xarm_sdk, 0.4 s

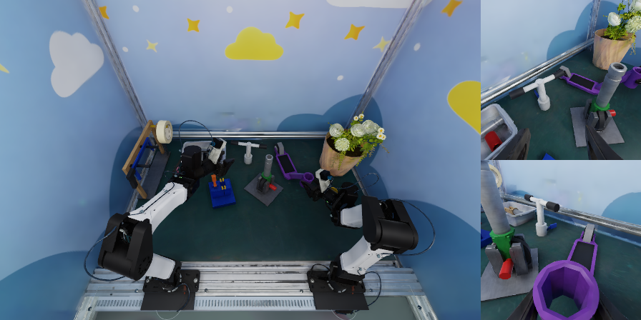R 375 -252 130, 80 58 -14, 59 -81 4, 46. L 402 105 255, 70 -66 -27, -69 -73 0, 57. Camera -142 54 870, 65 0 -76, 0 -100 0
right.set_servo_cartesian([375.2, -252.1, 129.6, 164.3, -81.4, 51.6])
right.set_gripper_position(419)
left.set_servo_cartesian([401.7, 105.3, 254.7, 179.7, -74.6, -43.0])
left.set_gripper_position(515)

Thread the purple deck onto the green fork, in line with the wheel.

right.set_servo_cartesian([376.6, -251.4, 153.3, 168.6, -80.7, 47.3])
right.set_gripper_position(0)
left.set_servo_cartesian([401.7, 105.4, 254.3, 179.7, -74.6, -43.0])
left.set_gripper_position(524)
